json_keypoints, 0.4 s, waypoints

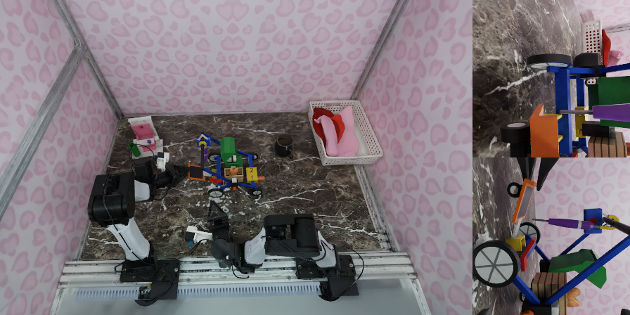R 177 84 118, 96 27 -6, 7 -3 100, 84. L 368 201 74, 53 -78 -33, 3 -37 93, 16. Camera -178 11 986, 55 -1 -83, -2 -100 0
{"right": {"points": [61.4, 51.8, 124.4, 173.4, 85.3, 66.1, 180.2, 82.5, 169.4]}, "left": {"points": [304.7, 294.3, 113.1, 369.0, 194.0, 90.3, 367.9, 207.4, 56.9]}}

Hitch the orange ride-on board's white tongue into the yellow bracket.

{"right": {"points": [61.3, 52.3, 124.8, 173.3, 85.8, 66.2, 180.2, 82.8, 169.6]}, "left": {"points": [306.7, 304.4, 84.5, 369.6, 202.7, 70.7, 369.4, 207.2, 51.2]}}
